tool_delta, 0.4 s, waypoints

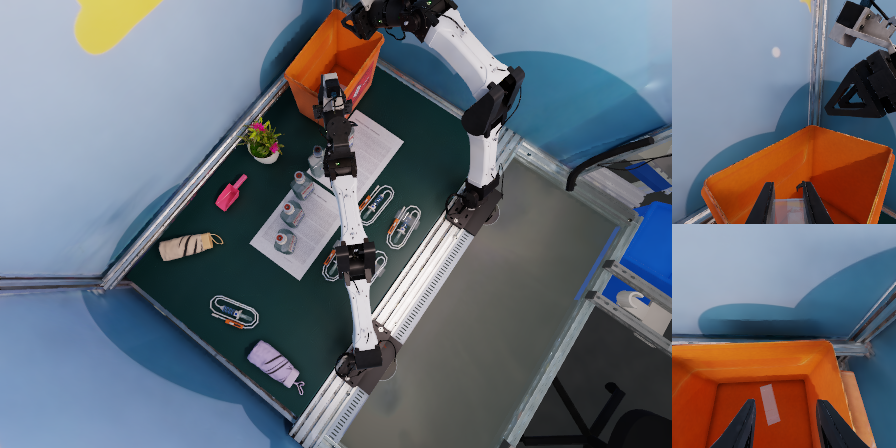R 39 643 679, -67 56 50, 60 0 80, 40. L -22 668 511, -16 -16 97, 99 -2 16, 21. Camera 941, 0 98 18, 100 0 0

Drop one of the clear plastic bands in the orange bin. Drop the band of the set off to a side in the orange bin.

R500500500500500500501 L497503502498504501499
